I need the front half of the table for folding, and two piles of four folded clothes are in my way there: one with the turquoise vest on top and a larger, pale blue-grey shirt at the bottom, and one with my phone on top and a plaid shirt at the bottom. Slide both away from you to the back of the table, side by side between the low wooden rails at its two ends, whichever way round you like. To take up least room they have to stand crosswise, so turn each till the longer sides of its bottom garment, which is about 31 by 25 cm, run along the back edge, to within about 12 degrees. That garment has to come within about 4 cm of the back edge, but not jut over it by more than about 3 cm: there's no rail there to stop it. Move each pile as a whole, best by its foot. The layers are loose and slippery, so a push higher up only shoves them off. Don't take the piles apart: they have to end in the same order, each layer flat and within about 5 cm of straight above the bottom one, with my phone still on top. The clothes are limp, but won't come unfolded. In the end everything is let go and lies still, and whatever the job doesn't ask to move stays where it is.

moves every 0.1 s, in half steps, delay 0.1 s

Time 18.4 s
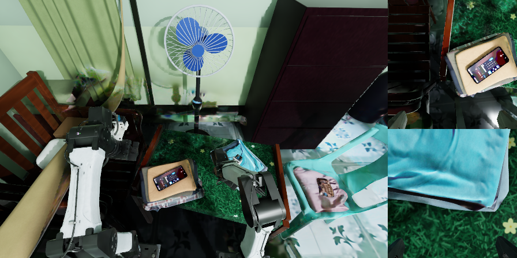C548 R554716359535587534571499430095 L440645347503589545600501491095

hold
hold
hold
hold
R500516504500506500500
R500534506502512501500
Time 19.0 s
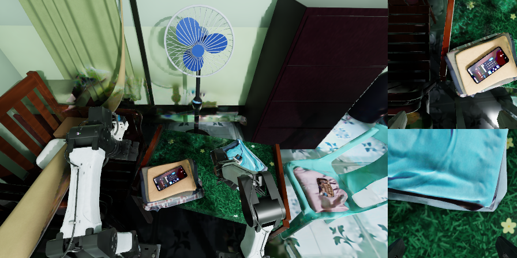C548 R554716359535587533571498429095 L440645347503589545600501491095

R499560508502516501500
R499572508504518502500
R498572510506514500500
R496564509508508501500
R503548514508504501500
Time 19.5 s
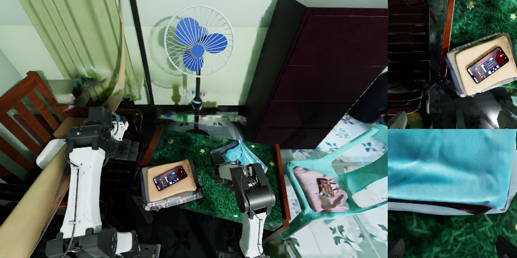C548 R555729359539588528564496423095 L440645347503589545600501491095

R508538516506500500500
R518524520
R523512523
R529502519504494502500 L508514492500498500500
R527496513502488501500 L517530485500496500500
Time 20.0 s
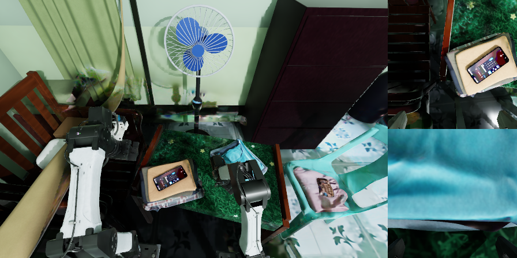C548 R558735362540587529562498422095 L440646347503589545600500492095

R526496506502480501500 L527548472502492501500
R528494501502478501500 L535550469506488500500
R532492500504478502500 L535550469509484499500
R532484507506476502500 L530550474511482500500
R532484507506474502500 L529554477511480500500
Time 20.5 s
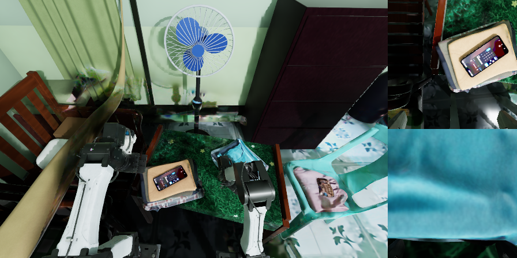C548 R564736361536588530569496428095 L449659338503590543600500494095

R533484509506472502500 L529556477508478501500
R535484510508470501500 L528556479510478502500
R536484513508468501500 L528556479511476500500
R540484514508464501500 L526558478511476500500
R540484519508462501500 L524556478511474500500
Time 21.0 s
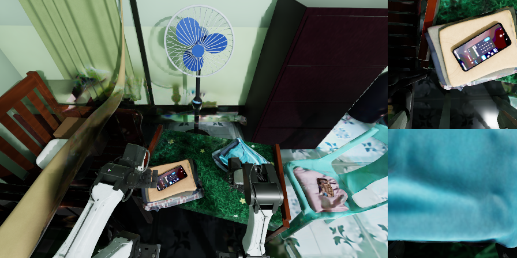C548 R572736360532589533577497436095 L456672331500590543600501499095

R542484519508460501500 L523556481511474500500
R541484521508458501500 L521558481509474499500
R540484523508458501500 L520560482509474499500
R539482527510456502500 L520562482511474500500
R536482532510456502500 L519564484511476500500
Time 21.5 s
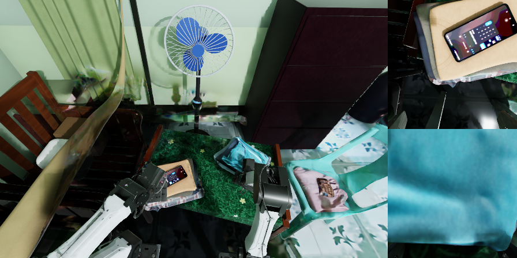C548 R583736360524590538587497451095 L464689324495590544600502507095

R536482539511454500500 L517566485511476500500
R533484546511454500500 L513566490512476498500
R530488543510456502500 L510564496511480500500
R518490535510462502500 L504546502509482499500
R510490532510466502500 L504536506509486499500
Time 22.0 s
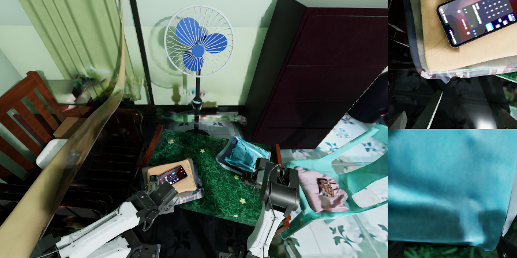C548 R593735364516589542595498468095 L468704319491589544599502515095

R506492528507470503500 L504530506509488499500
R505494530507472503500 L502532501508492501500
R503494529509474504500 L498530499507492503500
R499496523509476504500 L497522503507494503500
R495496522508478506500 L497518503505494504500
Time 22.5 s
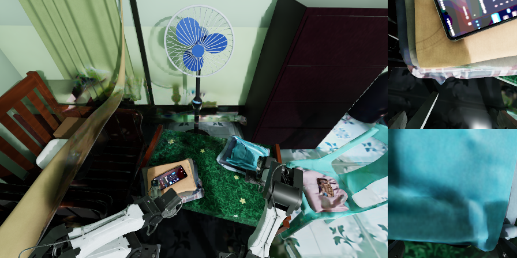C548 R597735367513589544597497478095 L470710319492588546598500519095

R495496522508478506500 L495514502505496504500
R496496524508478506500 L493516501505496504500
R498494525508478506500 L492518499504496506500
R496494524508480506500 L492518499504496506500
R493494521509482504500 L491510501504498506500
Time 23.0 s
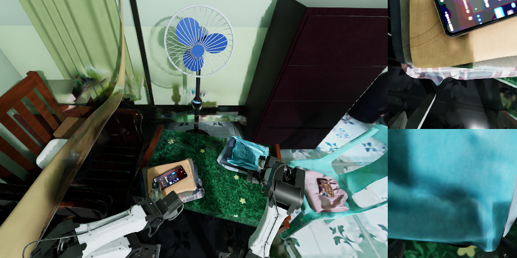C548 R599736368509589544599498484095 L471713318492588546598499520095

R489494517509484504500 L490504502504498506500
R487494516508486506500 L488500502503498508500
R487494516508488506500 L487500501503498508500
R487494516508490506500 L487500501501498507500
R487494516508490506500 L487500501501498507500
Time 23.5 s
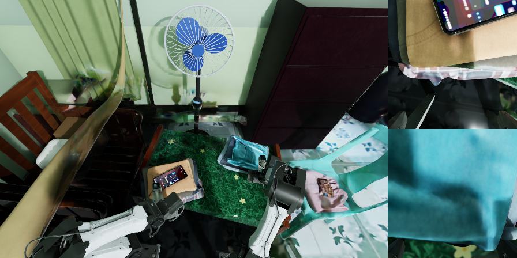C548 R600736368509589544599498486095 L471714319492588547598498521095

R487494516508490506500 L487500499501498507500
R489494515507492503500 L490502498500498506500
R492492514507494503500 L493502497
R493494512506496500500 L495502496
R494496508
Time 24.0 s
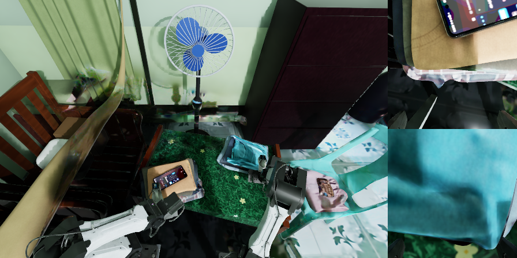C548 R599735369505588547599500489095 L470714319489587548598500522095

R496498505
R496500500
hold
R502502494
R506504492
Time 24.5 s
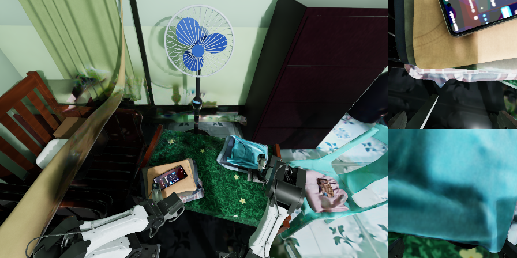C548 R598735371503587549600501491095 L469714319489587547598501522095

R506504492
R506504492
R505504493
R503504493
R502502494
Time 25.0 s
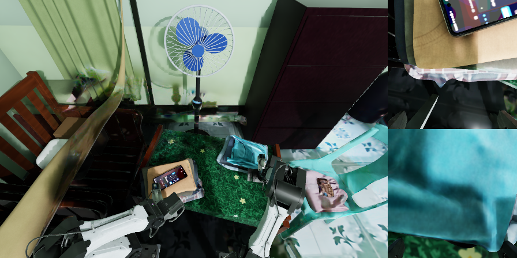C548 R598735371505587549600500490095 L470714319489587547598501522095

R500502494
R500502496
R498502495
R497502497
R497502497
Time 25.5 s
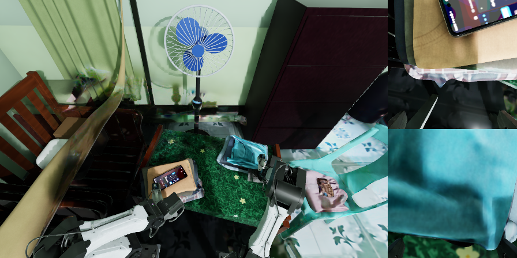C548 R599735371505587548599500490095 L470714319489587548598501522095

R497502497
R497502497
hold
hold
hold
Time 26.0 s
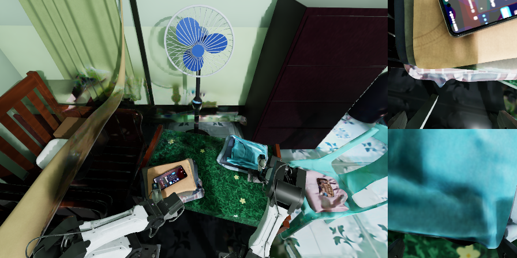C548 R599735370505588548599500490095 L470714319489587548598501522095

hold
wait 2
R498490488 L502518501
R496480479 L502536501
R497458475 L501564498
R504430484 L501582498
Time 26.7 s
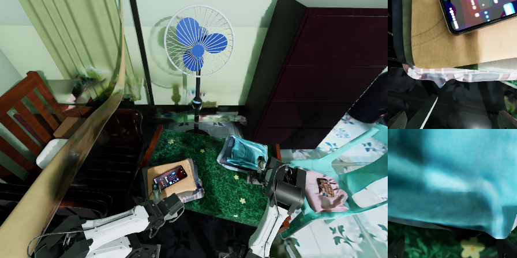C548 R597736366504589545599501490095 L469718318487588547598503522095

R509408495507500499500 L507580503
R506400496 L513570510506500492500
R504400486 L519548523509500489500
R505398483 L518532529509500489500
R507410483 L516520530508500490500
